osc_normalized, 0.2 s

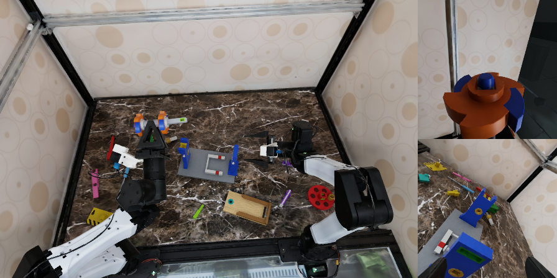R 320 -124 176, 19 97 -13, 81 -8 58, 78. L 283 172 389, 93 3 38, -38 12 92, 20. Camera -113 46 927, 54 -4 -84, -7 -100 0

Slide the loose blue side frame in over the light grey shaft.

[-0.019, -0.030, -0.200, 0.002, 0.333, -0.088, -0.67, -0.118, -0.198, -0.248, 0.093, 0.161, -0.151, 1.00]
